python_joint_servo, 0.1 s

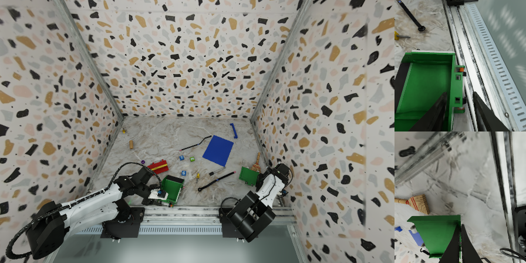R joints -50 62 39 -56 -7 64, 137 -435 72, 22 -7 -97, -89 39 -23, 3. L joints -42 53 20 -36 38 54, 62 111 52, -19 -66 -73, -97 23 4, 45. Camera -133 -52 872, 64 -3 -76, 0 -100 4
right.servo_j([-0.867, 1.077, 0.673, -0.979, -0.123, 1.116])
right.gripper.move(0.003)
left.servo_j([-0.730, 0.923, 0.347, -0.625, 0.668, 0.941])
left.gripper.move(0.045)

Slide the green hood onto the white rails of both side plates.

right.servo_j([-0.812, 1.107, 0.712, -0.899, -0.204, 1.170])
right.gripper.move(0.000)
left.servo_j([-0.696, 0.894, 0.402, -0.657, 0.704, 0.999])
left.gripper.move(0.046)
